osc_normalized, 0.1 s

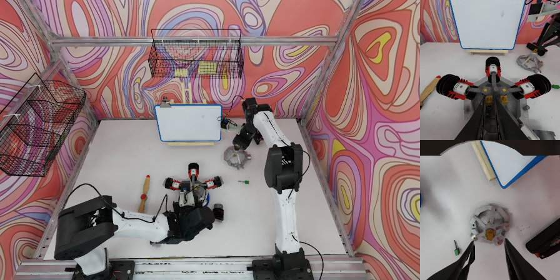R 490 -189 105, 13 28 -95, 89 -45 0, 47. L 257 19 105, 94 1 -34, 3 -100 3, 14. Camera -124 -58 881, 64 0 -77, -1 -100 0

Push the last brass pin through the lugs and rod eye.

[-0.006, -0.001, -0.052, -0.001, 0.009, 0.003, -0.09, -0.004, -0.003, 0.004, -0.002, -0.008, 0.005, 0.44]
